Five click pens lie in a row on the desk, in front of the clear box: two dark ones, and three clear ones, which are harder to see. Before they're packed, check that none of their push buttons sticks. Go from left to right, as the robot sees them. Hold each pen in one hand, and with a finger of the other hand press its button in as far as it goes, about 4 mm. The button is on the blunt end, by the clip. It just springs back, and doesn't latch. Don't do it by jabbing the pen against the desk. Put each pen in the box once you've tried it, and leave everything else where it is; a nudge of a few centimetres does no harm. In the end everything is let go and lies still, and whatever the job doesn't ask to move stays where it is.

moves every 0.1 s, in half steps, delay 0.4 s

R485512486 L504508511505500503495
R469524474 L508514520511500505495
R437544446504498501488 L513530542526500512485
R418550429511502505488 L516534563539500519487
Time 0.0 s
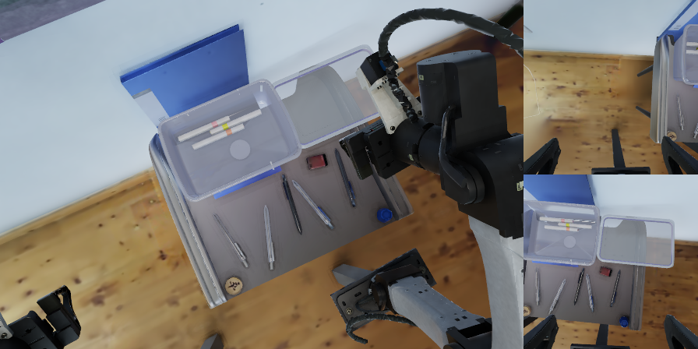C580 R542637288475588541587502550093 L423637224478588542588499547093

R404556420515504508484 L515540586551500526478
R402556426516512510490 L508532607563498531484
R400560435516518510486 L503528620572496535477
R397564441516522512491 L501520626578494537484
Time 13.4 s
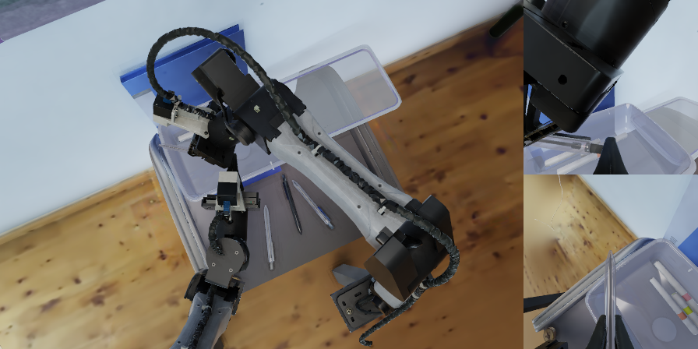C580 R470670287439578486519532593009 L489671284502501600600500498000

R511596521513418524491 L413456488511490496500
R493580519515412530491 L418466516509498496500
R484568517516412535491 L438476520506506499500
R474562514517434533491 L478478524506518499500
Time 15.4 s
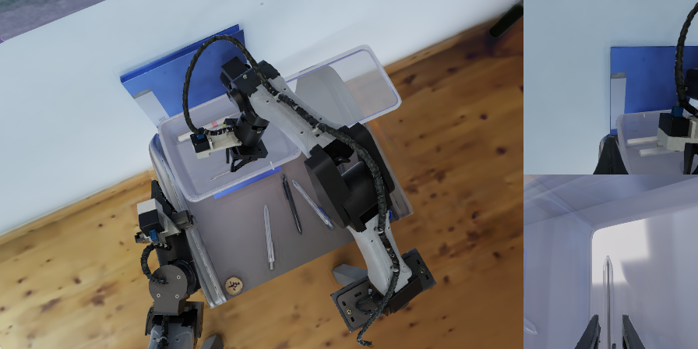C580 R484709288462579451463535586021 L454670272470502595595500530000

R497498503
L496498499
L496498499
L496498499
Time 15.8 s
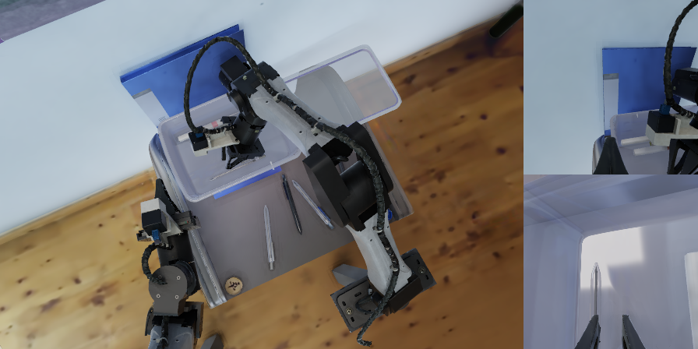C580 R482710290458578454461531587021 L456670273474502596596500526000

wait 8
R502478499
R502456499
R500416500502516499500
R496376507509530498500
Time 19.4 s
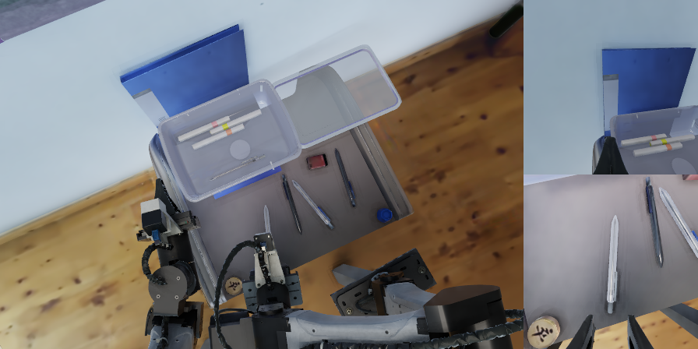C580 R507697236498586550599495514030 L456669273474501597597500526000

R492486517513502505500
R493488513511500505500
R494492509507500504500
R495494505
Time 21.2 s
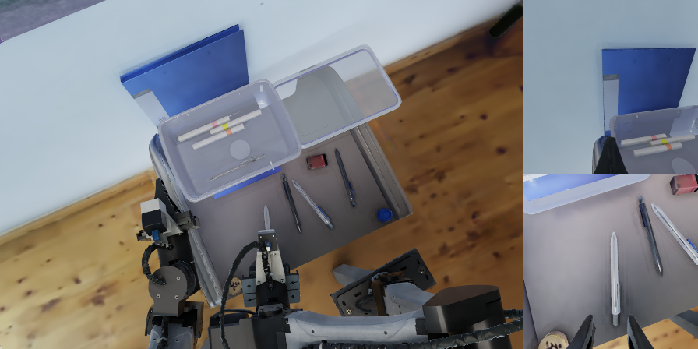C580 R505696239495582557600500509030 L456669273474501597597500526000

R489564545499490504500
R481554518499488504500
R485546505498490501500
R485534501497494503500
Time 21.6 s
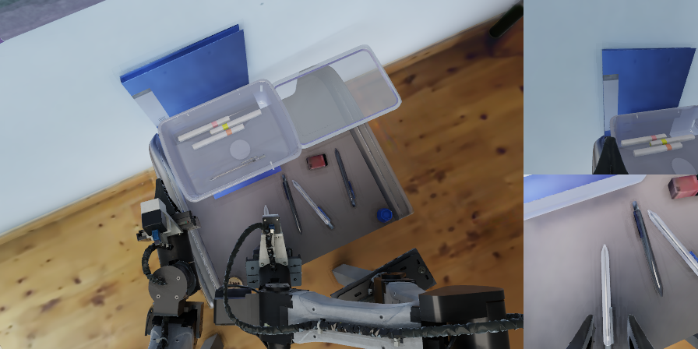C580 R508702248499582558600498505030 L456669273474501597597500526000

R492530500
R499526498
R503524497
R505520497497500497469
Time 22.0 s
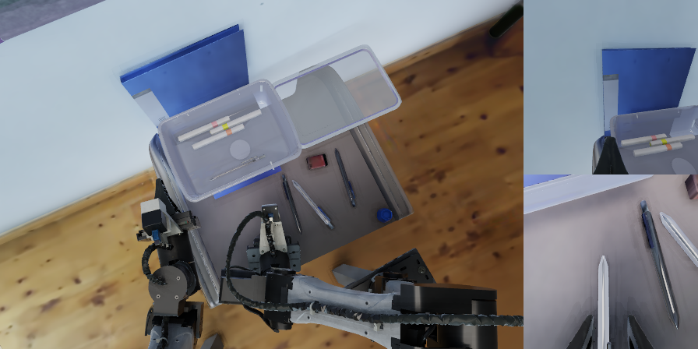C580 R507709252496581558600498509030 L456669273474501597597500526000

R507518497497498497469
R507516496497498497489
R507516496497500497491
R509516496497500497491
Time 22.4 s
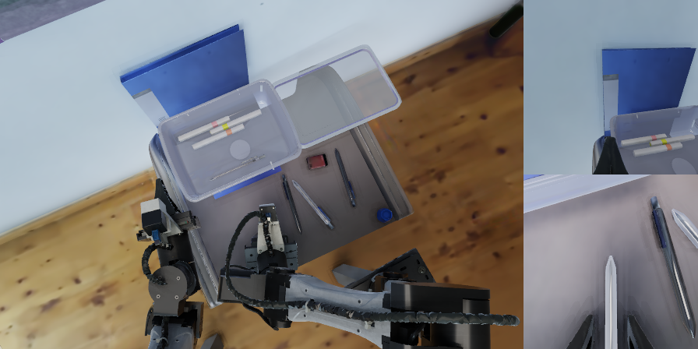C580 R506711252494581558600500510021 L456669273474501597597500526000

R509516496497500497491
R509514496
R507514496
R509514496
R509514496
R507514496
R507514496
R509514496
R507514496
R509514496
R507514496
R509514496
R509514496
R509514496
R503494497
R498474500
R498428500494484499491
R494382499491470504491
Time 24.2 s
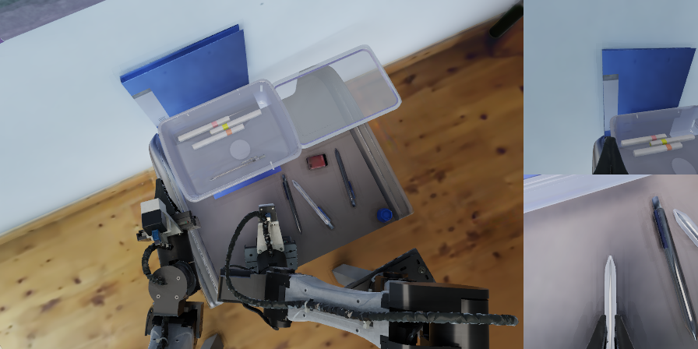C580 R506711252494581558600500510009 L456669273474501597597500526000

R485348505489448512491
R479342510487432513491
R470368522486420507491
R457388527486410505491
R433412540486404507491 L521500497500504500500
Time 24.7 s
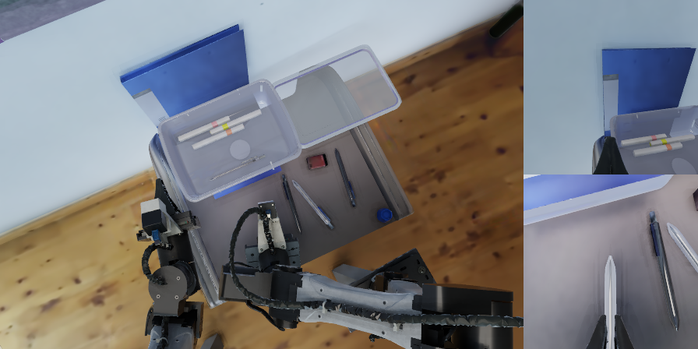C580 R505702253488582556599503517009 L456669273474501597597500526000

R415422548487398511491 L542500496500510500500
R391438561488396518491 L586500492500522500500
R377448568487394522491 L616498486500530500500
R374452571488396526491 L643496484500538500500
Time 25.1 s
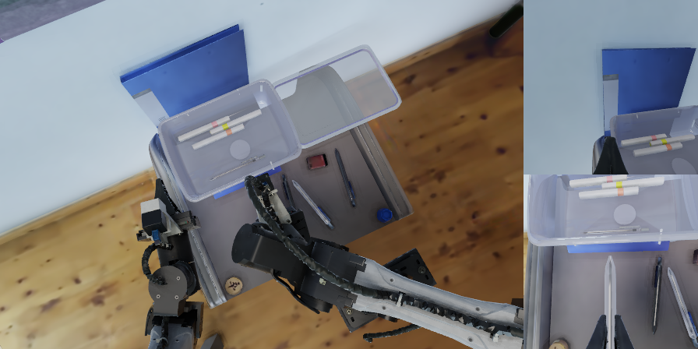C580 R502682261468584543589512544009 L456669273474501597597500526000

R377448570489398530491 L654496485500540500500
R401450545491414529491 L635500519498534500500
R427454522492430525491 L614500558498526500500
R462462489492452517491 L571502581498514500500
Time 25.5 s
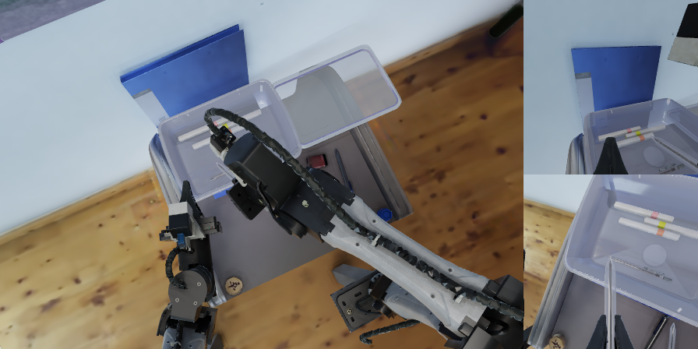C580 R488677277453586519565520573009 L471669272488501599599500512000

R481466477493468513491 L540512575496506501500
R492472473493482511491 L519518543493504503500
R492474482496488509491 L511518521493502503500
R491472488496492509491 L508516510
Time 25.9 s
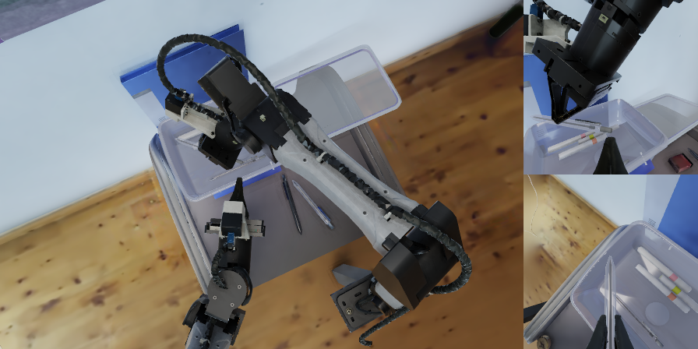C580 R473674290443582496533528590009 L493667275506499600600499494000

R490472491498494510491 L506514508
R491476494498494510491 L504512507
R495484497499496506491 L504512509
R497490497 L504510507
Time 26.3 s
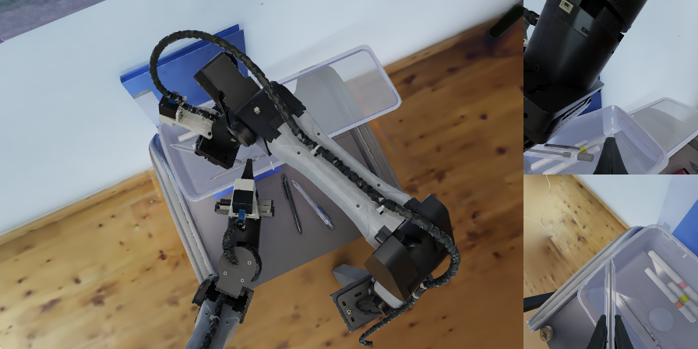C580 R473673288442581490526530592009 L496667282508500600600500492000

R498494501 L503508505
L502504500
hold
hold
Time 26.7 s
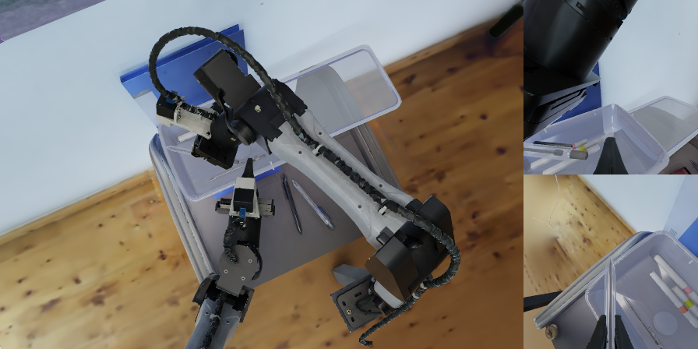C580 R472671287440579487522532592009 L496668282508501600600500492000

hold
L489498504500498498500
L476500507500494498500
L463500510500492500500
L454498512502488500500
L456498510502490500500
L461498509502490499500
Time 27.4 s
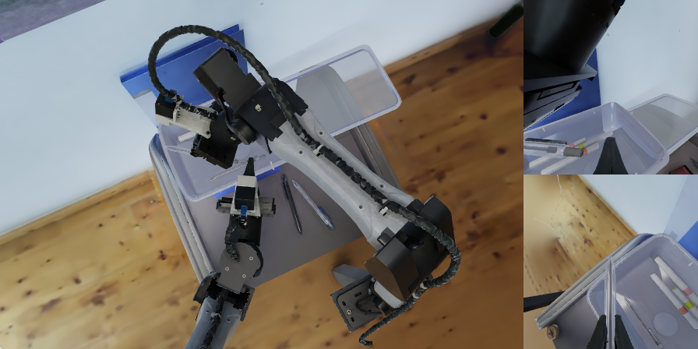C580 R471670287439578487521532592009 L496669283508502600600500492000

L468496507502492499500
L470496505502490499500
R505502497 L472496504502490499500
R505502497 L472496504502488499500
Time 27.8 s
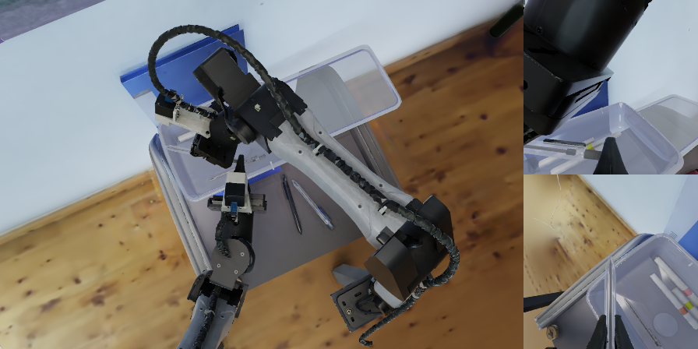C580 R471670287439578487521532592009 L492670284506503600600500494000

R505502497 L472496504502488499500
R505502497 L472496504502488500500
R505502497 L472496504502490500500
R505502497 L473496502502490500500
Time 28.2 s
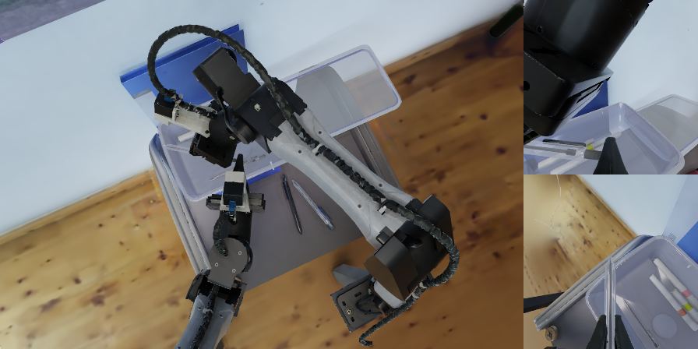C580 R471670287439578487521532593009 L492670284506503600600500494000

R505502497 L477496503502490499500
R505502497 L482496500502492499500
R507504497 L486498499500492500500
R507504497 L486498499500494500500
R507504497 L488498499500494500500
R507504497 L488498499
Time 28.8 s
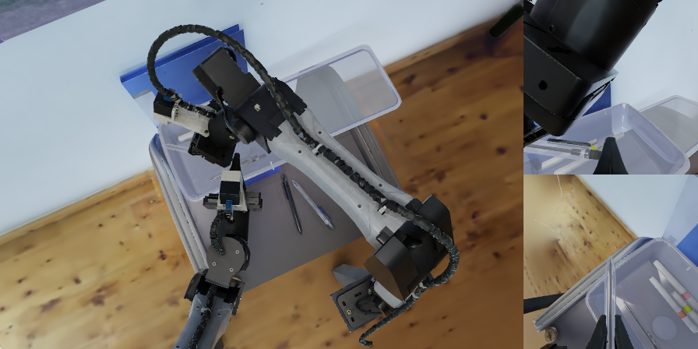C580 R470670288438578487520532593009 L490669285505502600600500495000

R507504497 L488498499
R507504497 L490498500
R507504497 L490498500
R507504497 L490498500
R507504497 L490498500
R507502496 L490498500
R507504496 L492498500
R507504496 L490498500
R507504497 L492498500
R507502497 L492498500
R507502496 L492498500
R507502497 L510498494500500500500
R507502496 L527498490500504500500
R512516501502494499491 L535498455500510500500
R517528508506484499491 L544498420500516500500
R523556524518464502491 L494498412502518500500
R527578541529448507491 L447492428504516499500
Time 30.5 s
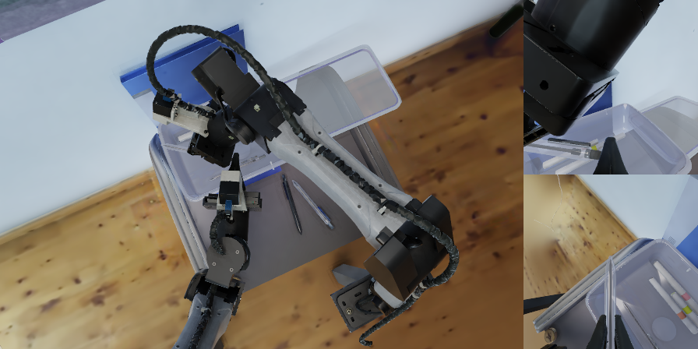C580 R470669287438577487520531593009 L490669285504502600600500496000

R513600548538432513491 L428494475505526497500
R502614544541420516491 L438498512505538497500
R488604534544414521491 L461504534504550499500
R479592528547412526491 L480510542502556500500
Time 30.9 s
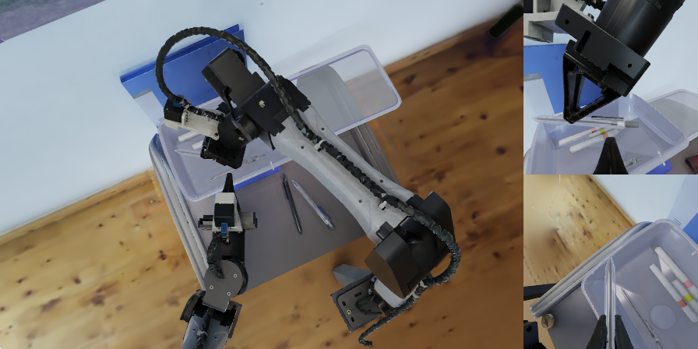C580 R476675288444581484516530594009 L483671274497504600600501503000

R470586522539432526491 L517504541502560500500
R465588518529452523491 L543496535504558499500
R464576520522472522491 L577494522504558501500
R462560522518482521491 L591500515502554500500
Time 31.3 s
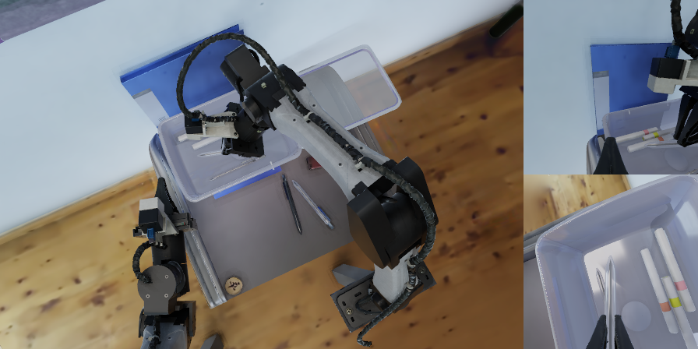C580 R483692292452584475484519597009 L454672274485503599599500515000

R462540524516490520491 L594500512502548500500
R461528526514492520491 L590500511502544500500
R462520522512494519514 L586500512500542500500
R464516520510494517513 L586500510500542500500
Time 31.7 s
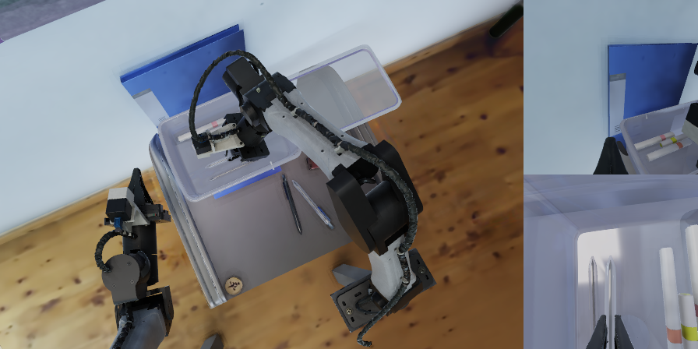C580 R484705292455585472463511592009 L445672278490502600600499510000

R467512517508496516511 L576502508500538500500
R467510517508496516500 L567504505500534500500
R468510515509496514500 L549504501500528500500
R468510515507496514500 L533496500500520500500
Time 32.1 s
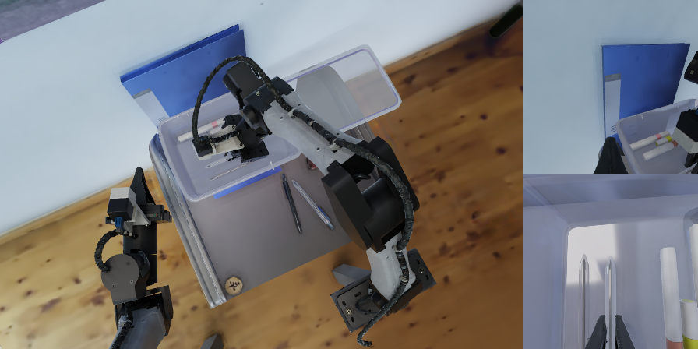C580 R483708293454584473461508592016 L447671279494502600600499506000

R470508514507496514500 L523494499502514500500
R475504511505496514500 L515494499502510500500
R479494510504498511500 L511496498500506500500
R485492505502498509500 L504496499
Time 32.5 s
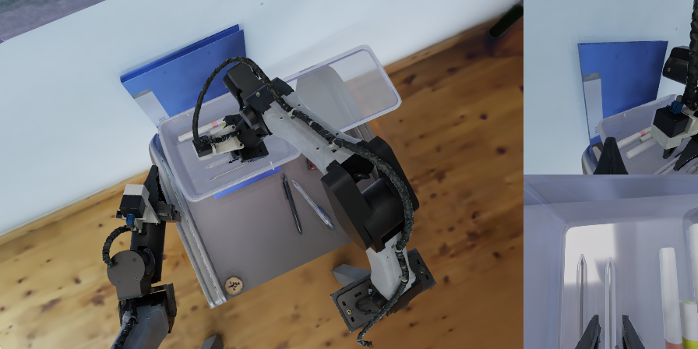C580 R482709293453584474460506592021 L453672280505503600600499495000

R491496502
R496498501
L498496500
hold
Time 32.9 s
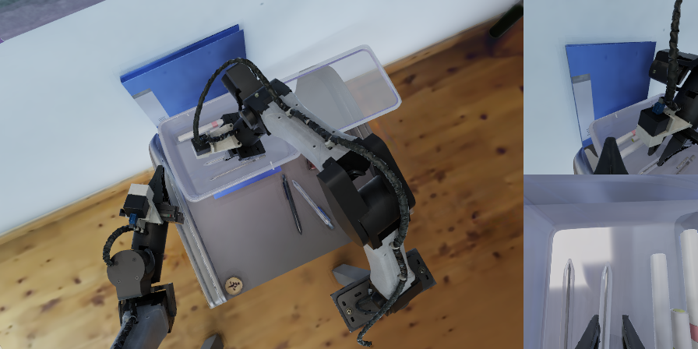C580 R480710295450583475459503591021 L456672280510502599599499490000

hold
hold
hold
L498504500
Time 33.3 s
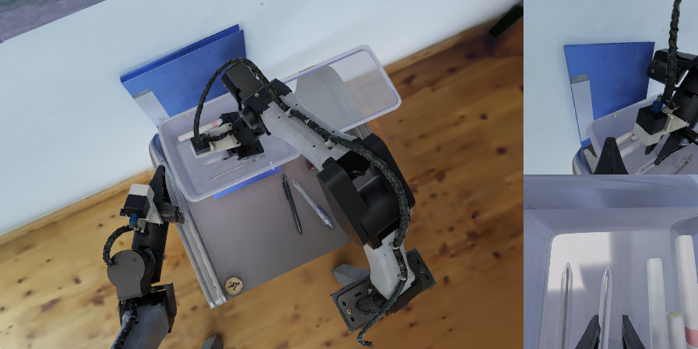C580 R479710295448582475459502591021 L456672280511502599599499489000

hold
hold
hold
R500476502
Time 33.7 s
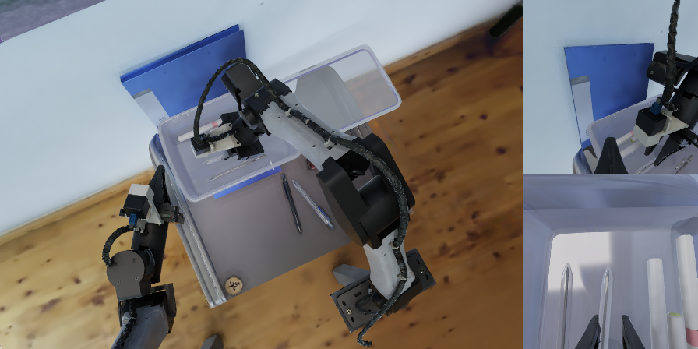C580 R479710295448582475459502591021 L456672280511502599599499489000

R500456502
R500414502502516499500
R502380499500532498500
R513354489502554499500
R520346484504572499500
R545376465500584498500
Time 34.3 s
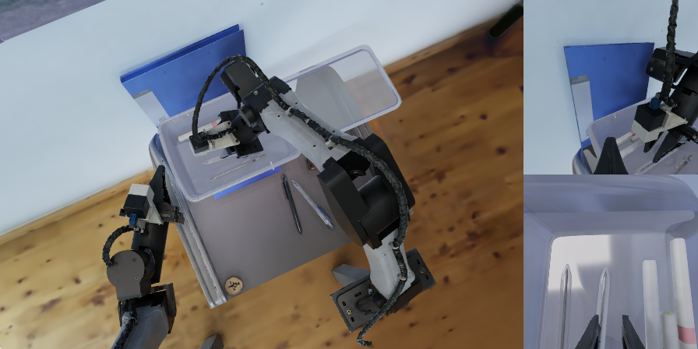C580 R479708296448582475459502591021 L456672280511502599599499489000

R557412460499590496500
R578450448499594496500
R589468443500596498500
R601478436504598499500
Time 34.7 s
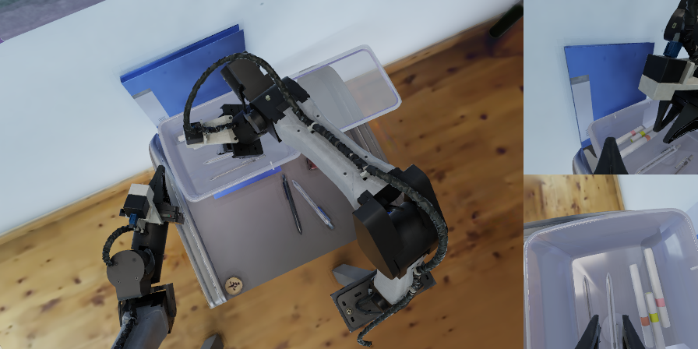C580 R480688293443581488480501598021 L456672280511502599599499489000

R605478438508600502500
R604484440510602502500
R606492443509604504500
R601516454508606502505
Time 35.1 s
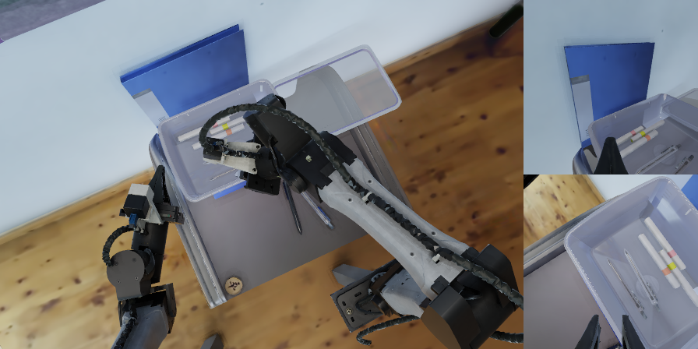C580 R493681279446584507519504598021 L456672280511502599599499489000

R599538462506608499505
R586566483506608499500
R574580499508608500500
R556570517512594503500
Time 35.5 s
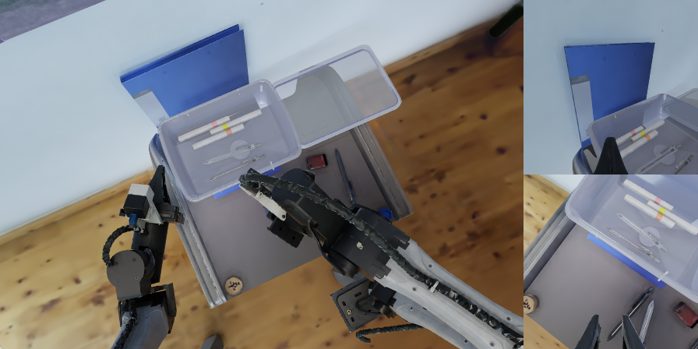C580 R507679263453584529556502583022 L456672280511502599599499489000

R537554527515578506500
R521522532518556510500
R510500529520536513500
R506488528520524513500
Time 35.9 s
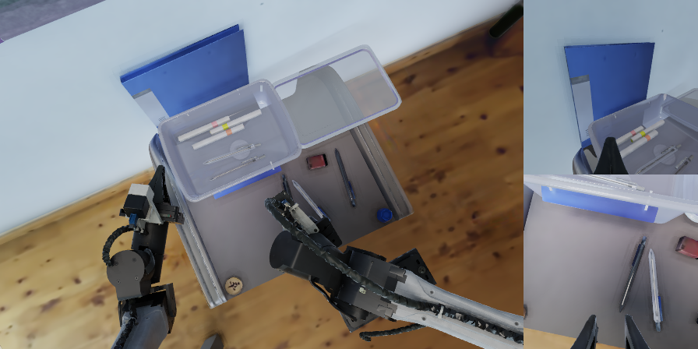C580 R517691254474587542584499554026 L456672280511502599599499489000

R507488524516516510500
R507490522515512508500
R508492520515510506500
R506490518513508505500
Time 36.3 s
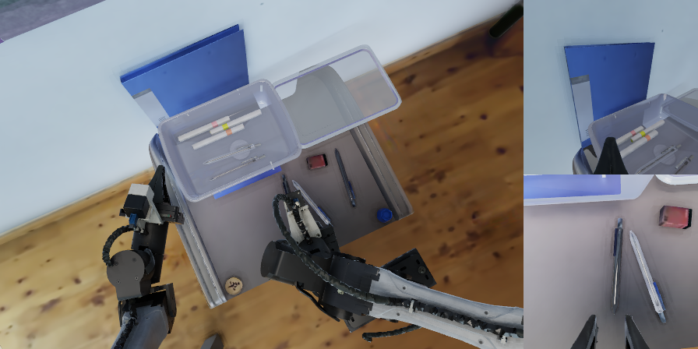C580 R520697255485587548594498533026 L456672280511502599599499489000

R505490514512506503500
R502492509508504502500
R501498504
hold
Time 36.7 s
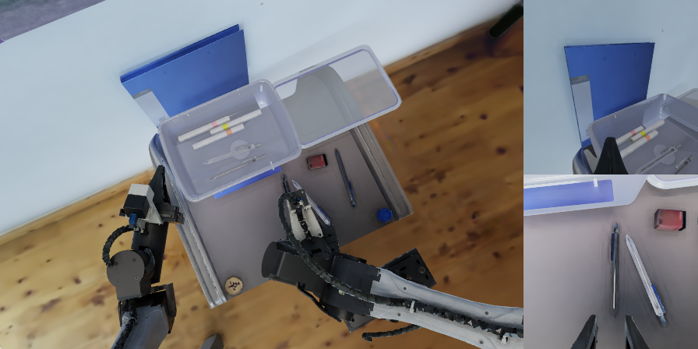C580 R521696256485585551596499529026 L456672280511502599599499489000

hold
hold
hold
R498514508
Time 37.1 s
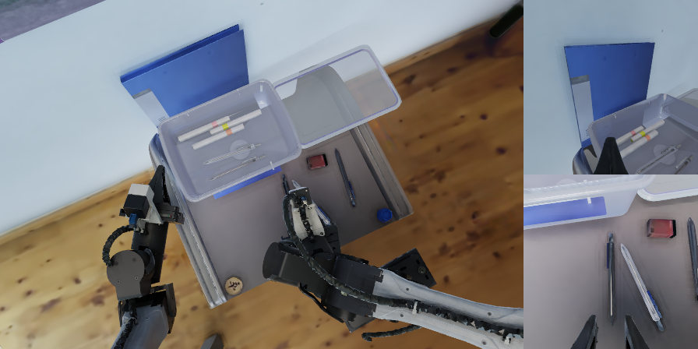C580 R521695258485582555596499527026 L456672280511502599599499489000

R498526516
R494548534498500500505
R487562546498500500505
R478564540
R470558530497492505500
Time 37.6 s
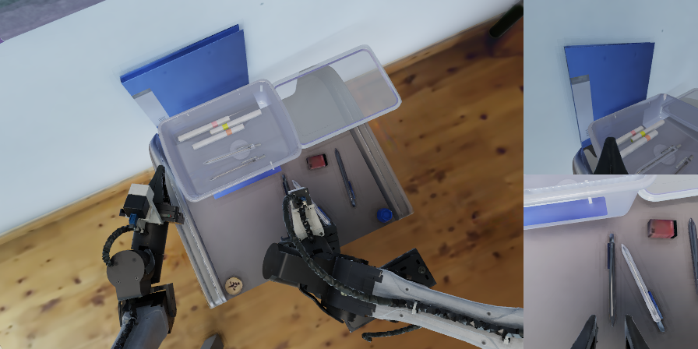C580 R521696258485582556596499527026 L456672280511502599599499489000

R467538517498490510500
R471528510500492510500
R474520504500492510500
R481520502498494508500
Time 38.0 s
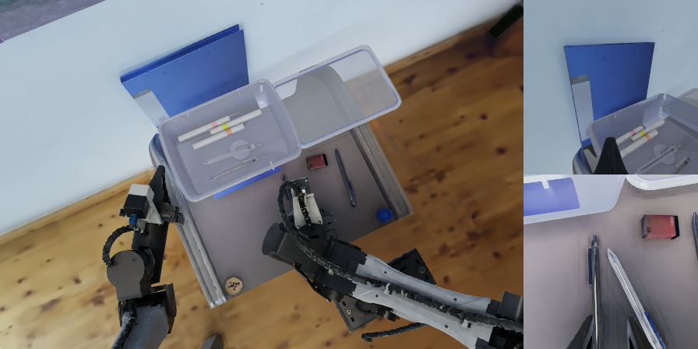C580 R523706264492583556597495522030 L456672280511502599599499489000

R484516500497494505500
R486514499495494503500
R488510497495494503469
R493510496494494501469
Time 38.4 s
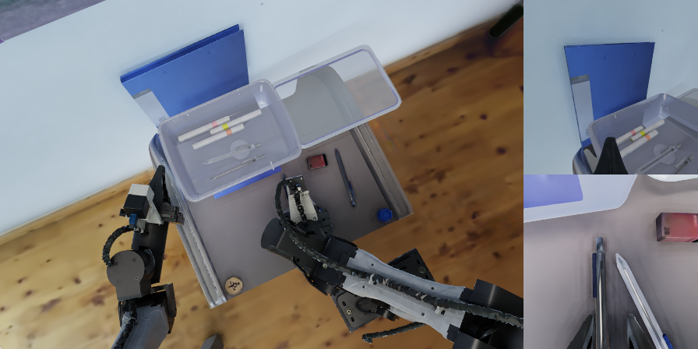C580 R521711266489582556597497524030 L456672280511502599599499489000

R497510495494496501489
R497510495494496499491
R497510493494496499491
R497510493494496499491
